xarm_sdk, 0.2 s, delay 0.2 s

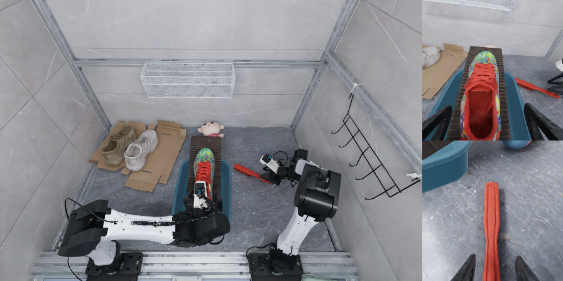R 377 -315 62, 40 63 -66, 86 -51 3, 44. L 212 -34 204, 97 -6 -24, -4 -99 10, 94. Camera -129 -52 899, 65 -1 -76, 0 -100 1
right.set_servo_cartesian([376.7, -315.1, 62.3, 177.8, -48.4, 60.8])
right.set_gripper_position(400)
left.set_servo_cartesian([211.6, -34.5, 203.7, 156.1, -75.1, 20.8])
left.set_gripper_position(847)

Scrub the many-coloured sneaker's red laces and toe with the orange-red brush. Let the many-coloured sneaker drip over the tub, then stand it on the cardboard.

right.set_servo_cartesian([376.6, -307.2, 66.1, 180.9, -51.6, 59.4])
right.set_gripper_position(392)
left.set_servo_cartesian([208.5, -22.0, 196.7, 181.2, -76.9, -2.6])
left.set_gripper_position(850)
